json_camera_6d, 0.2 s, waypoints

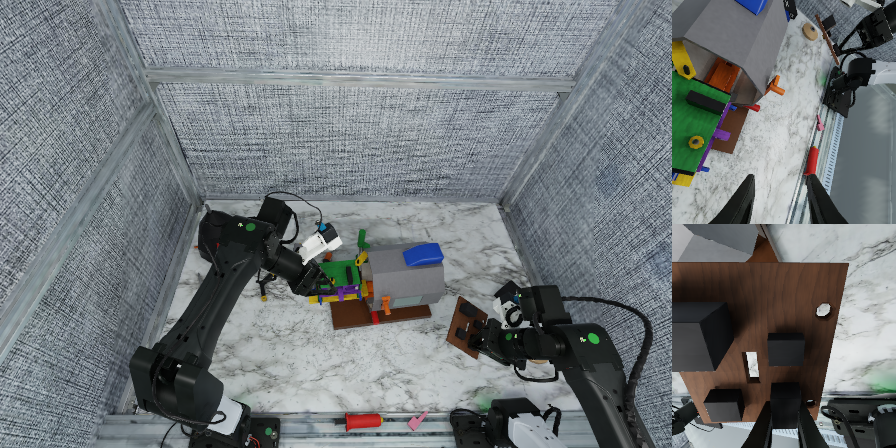R 314 271 726, -38 34 86, 83 54 15, 18. L -18 131 701, 74 47 49, 36 34 -87, 38. Camera 900, 3 -63 -78
{"right": {"position": [0.314, 0.271, 0.726], "rotation": [0.414, -0.771, 0.484, 0.829, 0.539, 0.150], "gripper": 0.018}, "left": {"position": [-0.018, 0.131, 0.701], "rotation": [0.570, -0.818, -0.078, 0.364, 0.336, -0.869], "gripper": 0.038}}

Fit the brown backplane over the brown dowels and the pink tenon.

{"right": {"position": [0.238, 0.269, 0.674], "rotation": [0.417, -0.566, 0.711, 0.663, 0.725, 0.188], "gripper": 0.000}, "left": {"position": [0.047, 0.161, 0.692], "rotation": [0.572, -0.777, -0.261, -0.059, 0.279, -0.959], "gripper": 0.039}}
